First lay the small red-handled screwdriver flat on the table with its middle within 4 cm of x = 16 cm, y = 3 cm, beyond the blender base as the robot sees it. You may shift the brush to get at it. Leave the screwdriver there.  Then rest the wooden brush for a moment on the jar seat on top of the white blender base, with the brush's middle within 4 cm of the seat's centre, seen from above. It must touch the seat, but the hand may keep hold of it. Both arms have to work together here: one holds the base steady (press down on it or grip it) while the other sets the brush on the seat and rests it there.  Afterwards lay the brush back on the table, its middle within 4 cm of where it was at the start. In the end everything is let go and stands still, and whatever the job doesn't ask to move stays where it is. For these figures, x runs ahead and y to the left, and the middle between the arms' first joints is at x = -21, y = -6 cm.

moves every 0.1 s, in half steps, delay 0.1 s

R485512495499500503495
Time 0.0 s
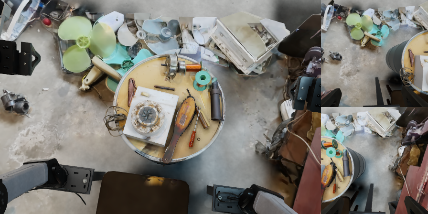C575 R588634293505590544599501488092 L419633318508590544599499485092

R470524490498502504495
R450540483497504507487
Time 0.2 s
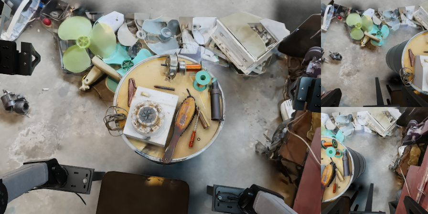C575 R587635293504591542599501488089 L419633318508590544599499485092

R437538477500506507489
R436536475502508508494
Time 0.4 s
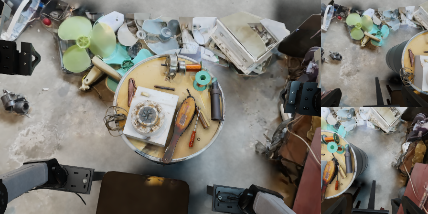C575 R582640291501592539599504489080 L419633318508590544599499485092

R440536478502512508489
R439540481502514508489
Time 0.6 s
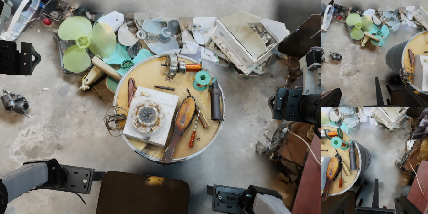C575 R577644289499593537599506490075 L419633318508590544599499485092

R439542481501514509494
R458526488504514507500
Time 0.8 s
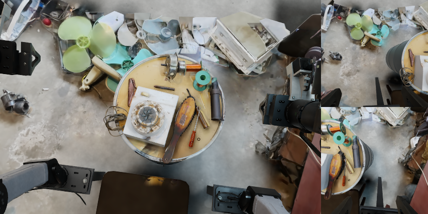C575 R571649287497593535599508489067 L419633318508590544599499485092

R461526489504514507488
R455530487504514507488
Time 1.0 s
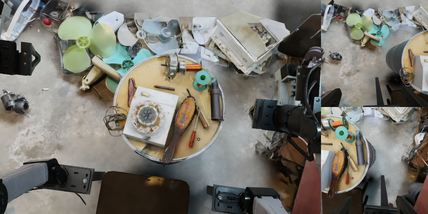C575 R567652285495594534599510487064 L419633318508590544599499485092

R441542480501512509494
R457528486501514506500
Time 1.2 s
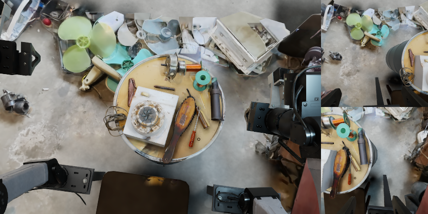C575 R562656284494594533598511487055 L419633318508590544599499485092

R459528490502516508489
R454532490502516508489
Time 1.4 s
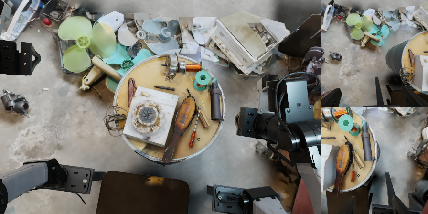C575 R558659282492595531598513486053 L419633318508590544599499485092

R442544481501514509494
R457530486502514508500
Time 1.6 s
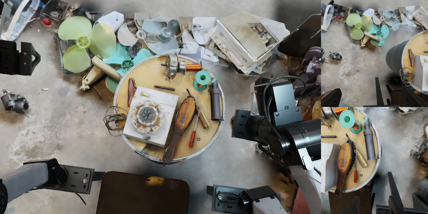C575 R553663280491595530598514484045 L419633318508590544599499485092

R457530491503516510489
R454532493503516510489
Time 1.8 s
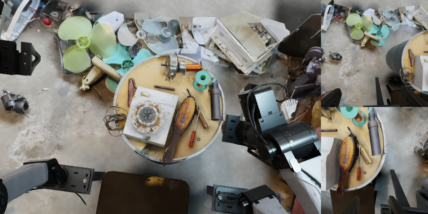C575 R549667278490595528597515483042 L419633318508590544599499485092

R442544486502514511494
R457532491502514508500
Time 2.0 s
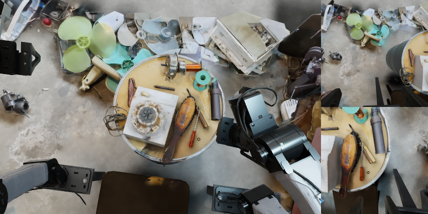C575 R545671277488595527597517482035 L419633318508590544599499485092

R462538499504514507492
R459546506504514507492
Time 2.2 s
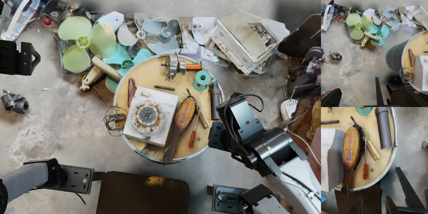C575 R541674275487595527596519480033 L419633318508590544599499485092

R453564503501512506495
R464550506501510506500
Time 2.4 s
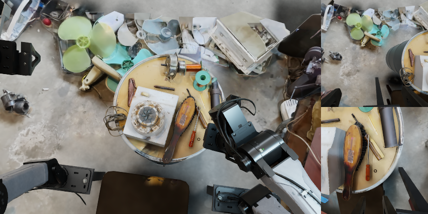C575 R538678274486595526596520479027 L419633318508590544599499485092

R473546517503510505500
R477542523506510506500
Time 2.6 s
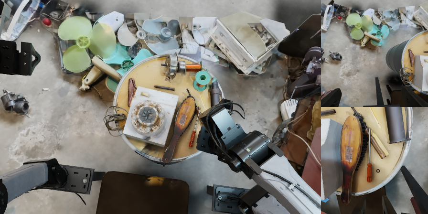C575 R535683274485596525595521478026 L419633318508590544599499485092

R479548520504506502500
R482544516504506502500
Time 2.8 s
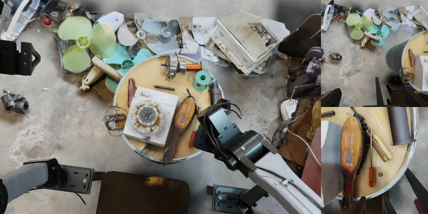C575 R533687275484595526595522476026 L419633318508590544599499485092

R484532516505504501500
R486522515505504501500
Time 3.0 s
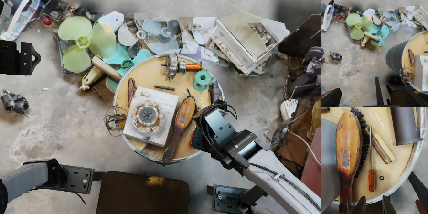C575 R532691276484595525594522475026 L419633318508590544599499485092

R491518512
R495518510
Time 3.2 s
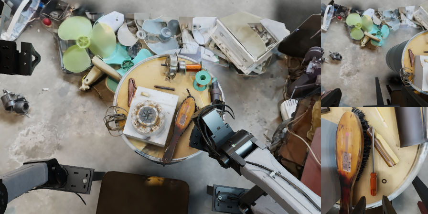C575 R531692277483595526594523475026 L419633318508590544599499485092

R498520508
R500522507
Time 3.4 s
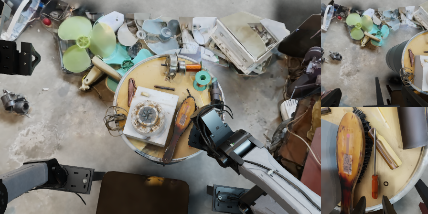C575 R530693278483595527594524475026 L419633318508590544599499485092

R500522507
R500520507
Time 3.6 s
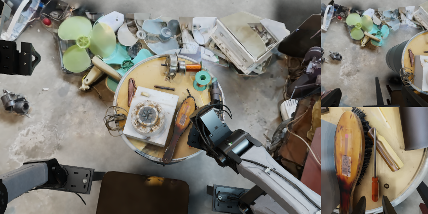C575 R530695278483595527594524475026 L419633318508590544599499485092

R500514504
R502508503
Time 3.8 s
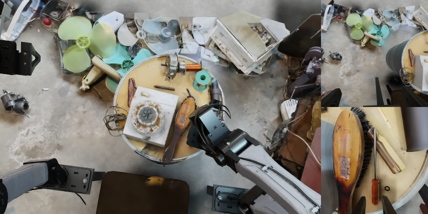C575 R530696278483595527594524475026 L419633318508590544599499485092

R503504501
R504506500
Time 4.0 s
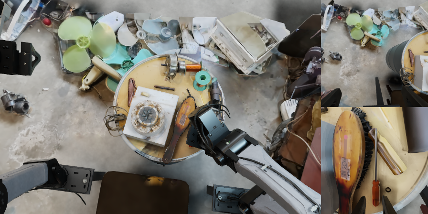C575 R529696279482595527594525475026 L419633318508590544599499485092

R506506499
R506506499
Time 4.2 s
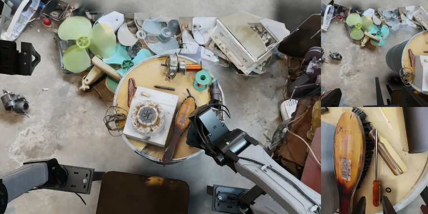C575 R529696279482594528594525475026 L419633318508590544599499485092

R505506497
R503504498
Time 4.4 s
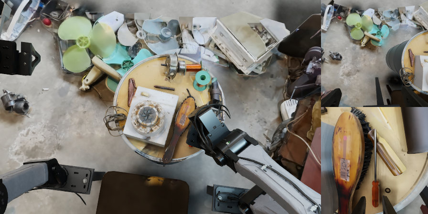C575 R530697279483595528594524475026 L419633318508590544599499485092

hold
hold
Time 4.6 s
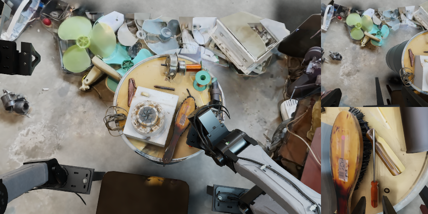C575 R530697279484595528594523474026 L419633318508590544599499485092

hold
hold
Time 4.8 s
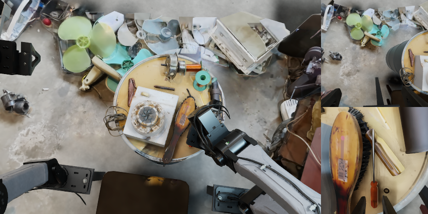C575 R530697279484595528594523474026 L419633318508590544599499485092

R497504502
R494510506499500503500
R494508506
R494510506
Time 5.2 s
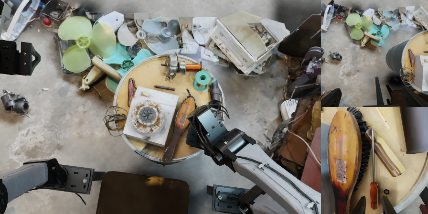C575 R530698279485595527594523474026 L419633318508590544599499485092

R492510507
R494508506
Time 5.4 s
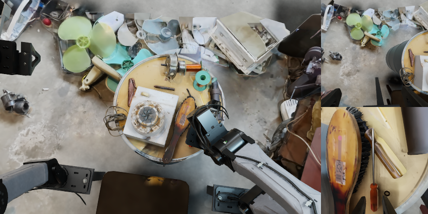C575 R530699279485595528594523474026 L419633318508590544599499485092

R494510506
R492510507
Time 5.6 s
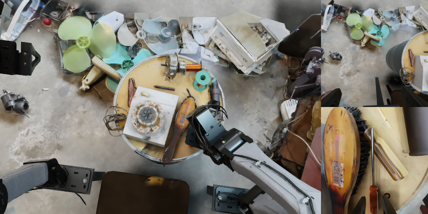C575 R530700279485595527594523474026 L419633318508590544599499485092

R494514506
R492514507
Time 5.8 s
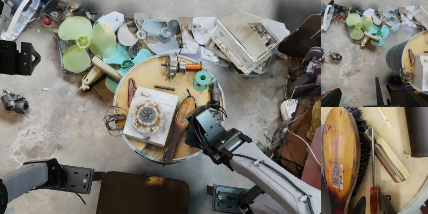C575 R529701280485595528594523474026 L419633318508590544599499485092

R494514506499498503500
R495514503
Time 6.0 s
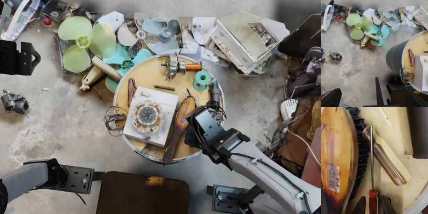C575 R529703280485595527594522474026 L419633318508590544599499485092

R497508502
R497504502
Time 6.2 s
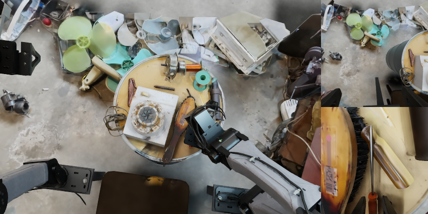C575 R529704280485595527594522474026 L419633318508590544599499485092

R495498503
R497500502
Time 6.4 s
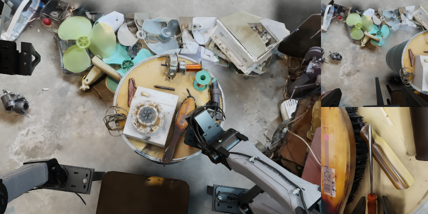C575 R529704280485595527594522474026 L419633318508590544599499485092

hold
hold
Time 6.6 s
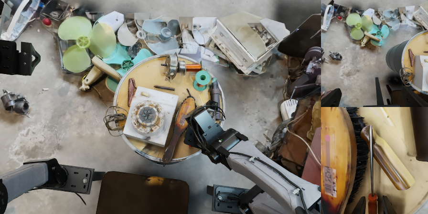C575 R529704280485595528594523474026 L419633318508590544599499485092

R497500499498498501473
R496500498498498501473
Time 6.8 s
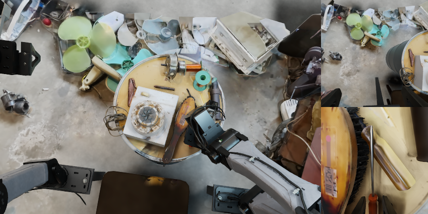C575 R529704280484595528594523474020 L419633318508590544599499485092

R496500498498498501487
R497498499498498501487
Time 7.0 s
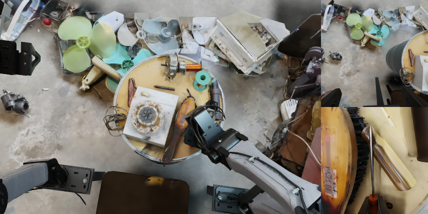C575 R529704280484595528594523474013 L419633318508590544599499485092

R499498498498498501487
R503482498
R510464497499500498490
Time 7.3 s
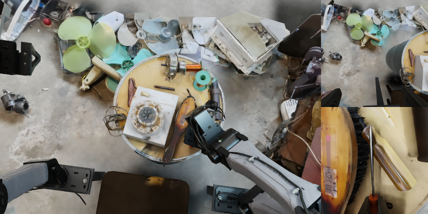C575 R529704280484595528594523475013 L419633318508590544599499485092

R515428502
R518390510
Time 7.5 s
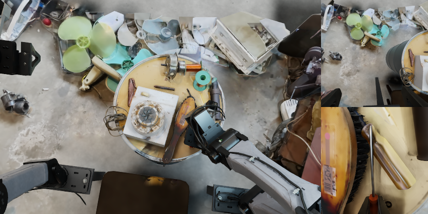C575 R530703279485595526594522475013 L419633318508590544599499485092

R510366529505494501490
R506364534503484498490
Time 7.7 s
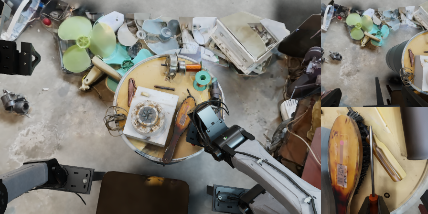C575 R530695282485595528594523475013 L419633318508590544599499485092

R499408533500470493490
R491448531498458489490
